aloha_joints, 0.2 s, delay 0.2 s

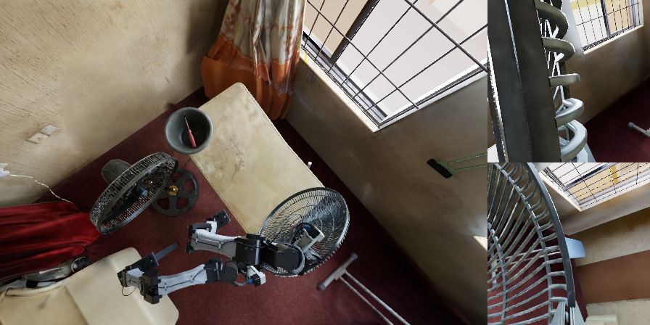R joints -126 90 120 -47 9 -62, -271 -568 501, -68 -68 -28, -48 12 87, 5. L joints -111 135 117 18 3 18, -257 -423 290, -41 -91 -1, -87 39 -31, 17. Camera 16 -441 1201, 17 -11 -98, -51 -86 1
[-1.930, 2.358, 2.037, 0.313, 0.059, 0.319, 0.19, -2.192, 1.572, 2.100, -0.815, 0.154, -1.078, 0.06]

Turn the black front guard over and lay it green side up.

[-1.930, 2.360, 2.028, 0.336, 0.056, 0.311, 0.00, -2.183, 1.547, 2.065, -0.787, 0.167, -1.088, 0.00]
